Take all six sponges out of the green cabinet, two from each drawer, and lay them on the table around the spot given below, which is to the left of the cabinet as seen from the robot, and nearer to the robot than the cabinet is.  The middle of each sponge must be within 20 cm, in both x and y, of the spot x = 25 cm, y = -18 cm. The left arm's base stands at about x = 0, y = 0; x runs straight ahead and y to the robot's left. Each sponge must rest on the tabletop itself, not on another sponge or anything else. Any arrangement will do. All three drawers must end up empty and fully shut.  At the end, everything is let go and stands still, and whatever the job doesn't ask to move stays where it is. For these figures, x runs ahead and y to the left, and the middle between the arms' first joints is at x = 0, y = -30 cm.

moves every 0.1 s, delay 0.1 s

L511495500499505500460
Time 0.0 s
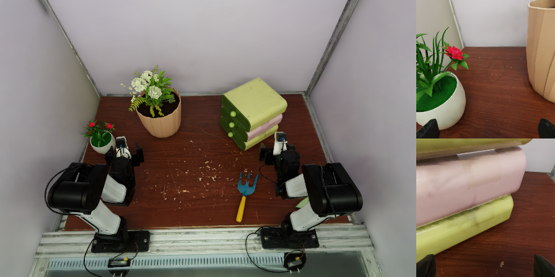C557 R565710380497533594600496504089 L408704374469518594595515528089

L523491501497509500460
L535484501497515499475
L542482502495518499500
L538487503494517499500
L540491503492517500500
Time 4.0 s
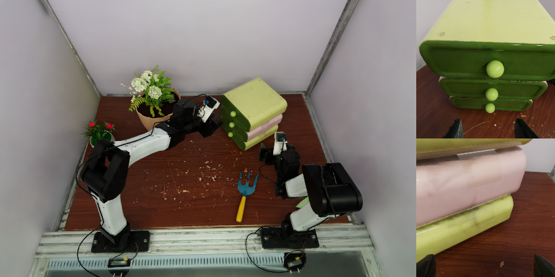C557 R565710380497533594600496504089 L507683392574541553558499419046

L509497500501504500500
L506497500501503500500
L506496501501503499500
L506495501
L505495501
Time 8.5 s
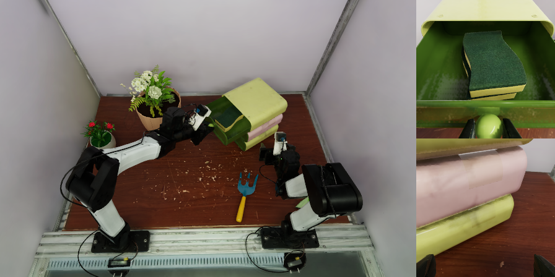C557 R565710380497533594600496504089 L498685384576540551556500417023

L481502486
L482502486
L484502487
L485502488
L486502488
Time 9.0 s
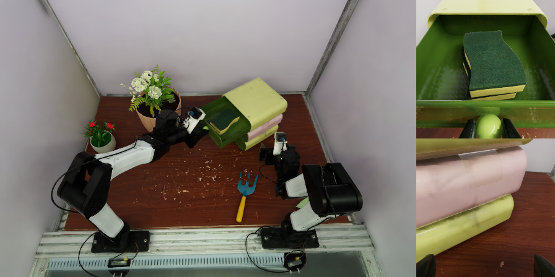C557 R565710380497533594600496504089 L494685381576540551556500417023

L485502488
L486502489
L489502490
L492502492
L493502492
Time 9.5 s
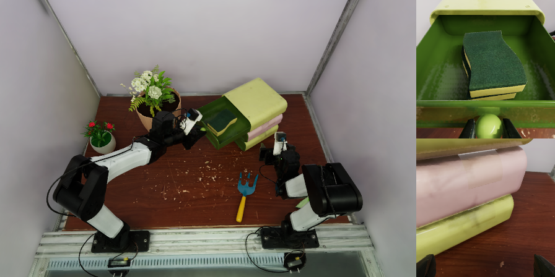C557 R565710380497533594600496504089 L491685379576540551556500417023

L493502492
L493502492
L494502493
L497502495
L499502497
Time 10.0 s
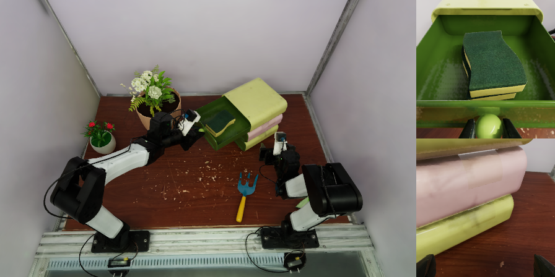C557 R565710380497533594600496504089 L490685378576540551555500417023

L501502497
L501502498
L501502498
L501502498
L501502498
L501502498
L501502498
L501502498
L501502498
L501502498
L494493494497500502540
L487484490495499505540
L486466494493495510540
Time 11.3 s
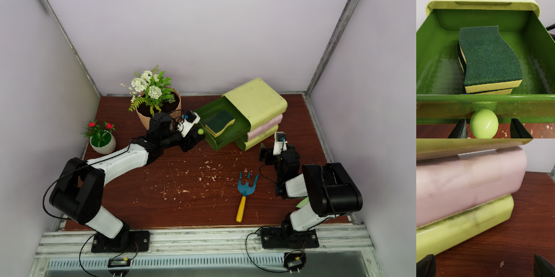C557 R565710380497533594600496504089 L489687375577544547554496416050

L488446503495490513525
L497439514495487516517
L501449515492484519505
L512475518488483521500
L518501525486482523500
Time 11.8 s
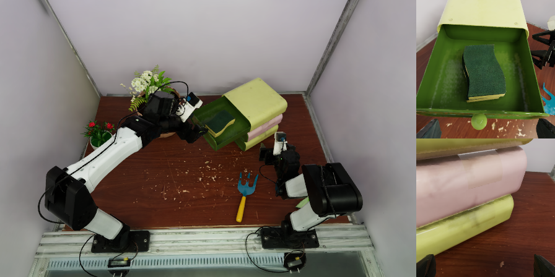C557 R565710380497533594600496504089 L491663375566559545559495419086

L514516525487483521500
L514519526490483519500
L515513527494484516500
L519505529497485513500
L517505526499487511500
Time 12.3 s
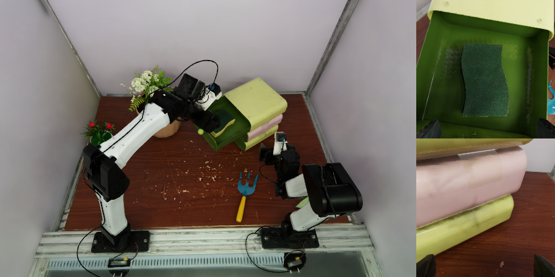C557 R565710380497533594600496504089 L501669382548579538568494427086

L510510521500489509500
L504512518501490507500
L503511517503492505500
L506507518505493504500
L508503519506494502500
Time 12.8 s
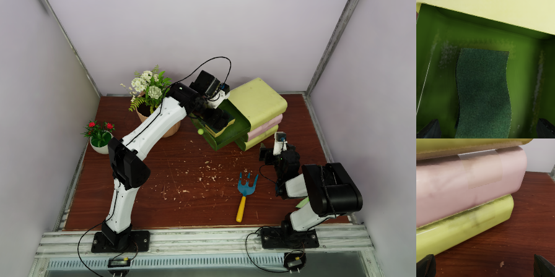C557 R565710380497533594600496504089 L505675385539586534572495431086

L509501519507494501500
L508501519507494501500
L508501519507494501500
L509501519507495501500
L507500518507495501500
